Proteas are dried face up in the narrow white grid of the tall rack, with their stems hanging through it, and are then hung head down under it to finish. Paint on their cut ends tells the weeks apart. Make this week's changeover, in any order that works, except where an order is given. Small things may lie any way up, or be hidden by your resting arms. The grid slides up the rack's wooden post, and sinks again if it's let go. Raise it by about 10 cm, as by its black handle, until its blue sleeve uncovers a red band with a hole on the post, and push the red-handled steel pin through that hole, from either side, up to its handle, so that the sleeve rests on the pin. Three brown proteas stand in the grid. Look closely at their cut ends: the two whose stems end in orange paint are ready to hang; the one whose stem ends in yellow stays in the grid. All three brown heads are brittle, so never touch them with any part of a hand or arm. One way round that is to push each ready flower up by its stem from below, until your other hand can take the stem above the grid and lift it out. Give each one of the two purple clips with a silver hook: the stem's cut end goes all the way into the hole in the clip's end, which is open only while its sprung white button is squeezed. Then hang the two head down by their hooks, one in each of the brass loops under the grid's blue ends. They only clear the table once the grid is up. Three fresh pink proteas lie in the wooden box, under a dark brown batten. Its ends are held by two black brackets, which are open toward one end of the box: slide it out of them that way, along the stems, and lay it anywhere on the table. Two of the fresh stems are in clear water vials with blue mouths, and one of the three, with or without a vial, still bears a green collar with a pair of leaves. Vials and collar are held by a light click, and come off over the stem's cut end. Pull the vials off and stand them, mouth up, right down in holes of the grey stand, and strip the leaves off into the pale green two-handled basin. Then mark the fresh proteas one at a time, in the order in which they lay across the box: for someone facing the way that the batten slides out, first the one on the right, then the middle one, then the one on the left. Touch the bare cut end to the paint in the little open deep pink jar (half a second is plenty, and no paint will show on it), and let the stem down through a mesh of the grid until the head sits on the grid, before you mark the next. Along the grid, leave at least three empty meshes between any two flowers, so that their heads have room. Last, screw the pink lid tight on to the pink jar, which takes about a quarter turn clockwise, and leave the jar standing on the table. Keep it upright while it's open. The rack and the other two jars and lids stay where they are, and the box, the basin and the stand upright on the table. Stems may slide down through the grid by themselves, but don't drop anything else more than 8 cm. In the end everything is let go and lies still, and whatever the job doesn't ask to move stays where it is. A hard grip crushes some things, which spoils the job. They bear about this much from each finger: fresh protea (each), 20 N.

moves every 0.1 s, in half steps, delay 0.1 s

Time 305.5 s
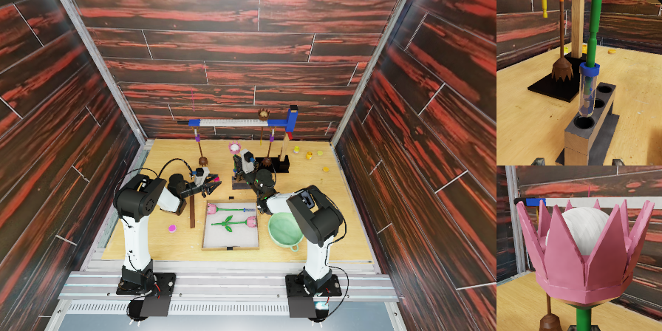C551 R490658387439486578579499561008 L472691380588504547547500412039

R503476503506500505500 L505500494
R503476503506500505500
R503476503506500505500
R503476503506500505500
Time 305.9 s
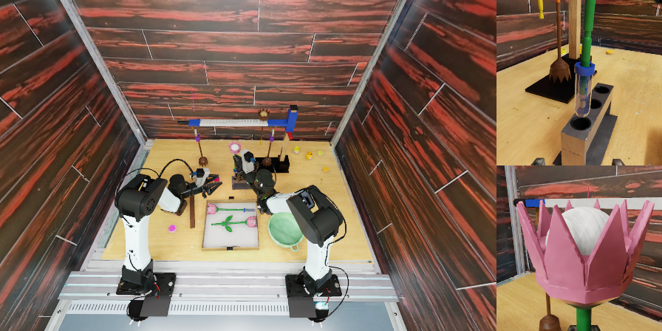C551 R490658387440486578579500561008 L473691380589503546546500411039

R502476501506500505500
R501476502507500504500
R500478500507500502500
R500480500505500503500
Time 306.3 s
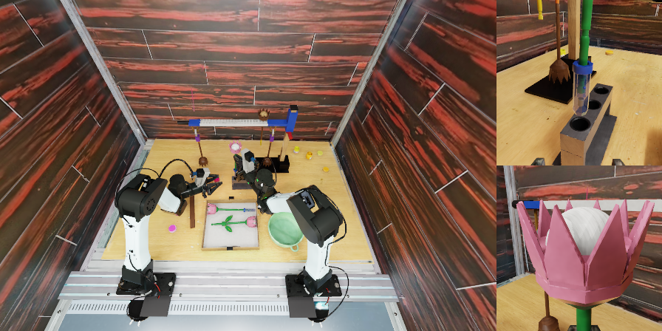C551 R491657387440485579579500561008 L473691380589503546546500411039

R500482500
R498474499507500504500
R498466499510500505500
R498466499510500505500
R498470499507500504500
